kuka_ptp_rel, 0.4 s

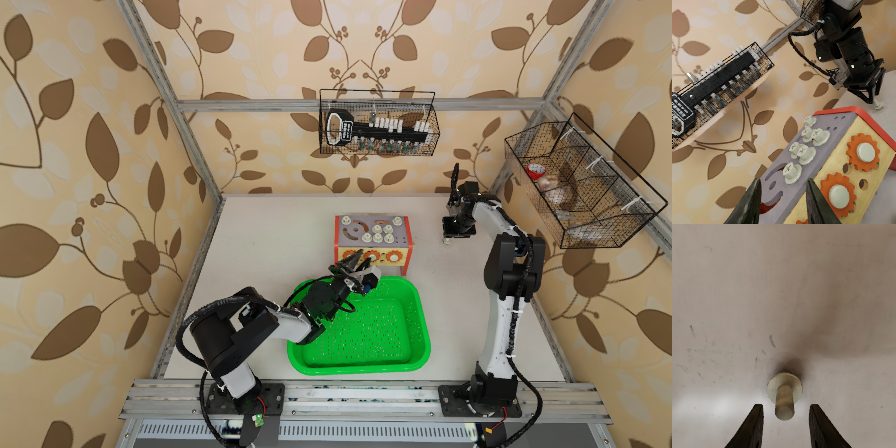R joints -5 132 112 -55 -1 -4, 511 -344 49, 26 0 -97, 0 -100 0, 33. L joints -51 97 31 75 -14 46, 313 -8 212, 80 -59 14, -35 -64 -68, 33. Camera -112 57 875, 63 2 -77, 1 -100 -1

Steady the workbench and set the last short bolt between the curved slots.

R: PTP_REL {A1 -0.01, A2 0.48, A3 -0.04, A4 0.51, A5 0.00, A6 -0.01}
R: GRIP(32.7)
L: GRIP(34.2)
